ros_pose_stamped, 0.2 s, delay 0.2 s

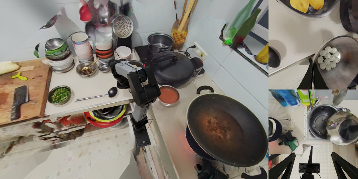R 276 -320 303, 45 2 -89, 2 -100 -1, 92. L -7 535 106, 36 16 -92, 91 -29 30, 6. Camera -111 1 778, 15 60 -79, 97 -24 1
right_pose: {position: {x: 0.2761, y: -0.3201, z: 0.3033}, orientation: {x: -0.973, y: -0.009, z: -0.229, w: 0.006}}
right_gripper: {position: 0.0922}
left_pose: {position: {x: -0.0066, y: 0.5345, z: 0.1062}, orientation: {x: 0.779, y: 0.595, z: 0.193, w: 0.046}}
left_gripper: {position: 0.0061}

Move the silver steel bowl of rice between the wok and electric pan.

right_pose: {position: {x: 0.2761, y: -0.3200, z: 0.3036}, orientation: {x: -0.973, y: -0.009, z: -0.229, w: 0.006}}
left_pose: {position: {x: -0.0020, y: 0.5343, z: 0.1642}, orientation: {x: 0.779, y: 0.588, z: 0.217, w: 0.014}}
left_gripper: {position: 0.0000}
